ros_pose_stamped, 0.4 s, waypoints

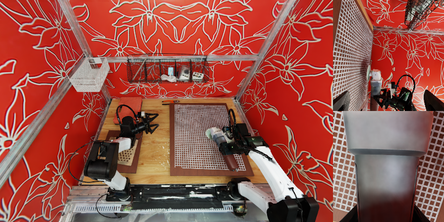R 204 -274 123, 32 10 -94, 19 -98 -4, 55. L 364 129 192, 49 -87 -7, 8 -3 100, 94. Camera -136 63 872, 65 1 -76, 0 -100 -1
right_pose: {position: {x: 0.2042, y: -0.2737, z: 0.1225}, orientation: {x: -0.981, y: -0.088, z: -0.168, w: 0.036}}
right_gripper: {position: 0.0545}
left_pose: {position: {x: 0.3644, y: 0.1292, z: 0.1920}, orientation: {x: 0.701, y: 0.203, z: 0.154, w: 0.666}}
left_gripper: {position: 0.0937}

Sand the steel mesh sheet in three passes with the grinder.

right_pose: {position: {x: 0.2500, y: -0.3136, z: 0.1429}, orientation: {x: -0.965, y: -0.116, z: -0.228, w: 0.054}}
right_gripper: {position: 0.0134}
left_pose: {position: {x: 0.3643, y: 0.1293, z: 0.1917}, orientation: {x: 0.701, y: 0.203, z: 0.155, w: 0.666}}
left_gripper: {position: 0.0942}
